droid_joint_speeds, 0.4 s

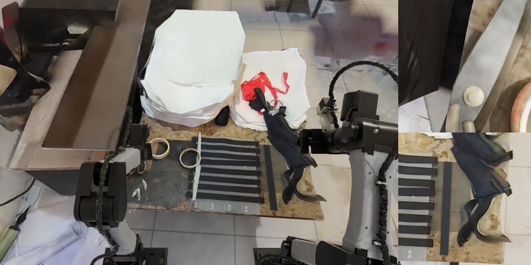R joints -13 76 98 -83 -5 -12, 274 -297 310, 47 -2 -88, 0 -100 2, 93. L joints 0 100 52 -10 -14 -9, 395 289 33, 50 24 -84, 25 -96 -12, 26. Camera -90 44 903, 56 0 -83, 0 -100 1

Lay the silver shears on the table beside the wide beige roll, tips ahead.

[0.00, 0.00, 0.00, 0.00, 0.00, 0.00, 0.00, 0.00, -0.01, 0.00, -0.02, 0.01, -0.01, 1.00]
